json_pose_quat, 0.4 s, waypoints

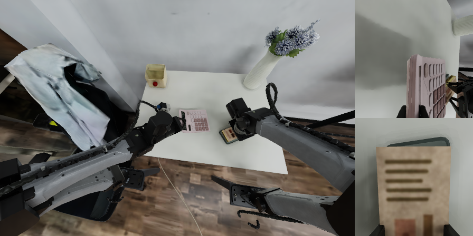R 293 -249 42, 18 -30 -94, -88 -47 -2, 57. L 285 40 120, 61 -53 -59, 16 -65 74, 15. Camera 97 12 614, 38 10 -92, 12 -99 -6
{"right": {"position": [0.293, -0.249, 0.042], "rotation": [0.085, 0.844, -0.506, 0.157], "gripper": 0.057}, "left": {"position": [0.285, 0.040, 0.120], "rotation": [0.366, 0.869, 0.202, 0.264], "gripper": 0.015}}

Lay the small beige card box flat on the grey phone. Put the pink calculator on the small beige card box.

{"right": {"position": [0.293, -0.251, 0.031], "rotation": [0.092, 0.845, -0.504, 0.153], "gripper": 0.015}, "left": {"gripper": 0.000}}
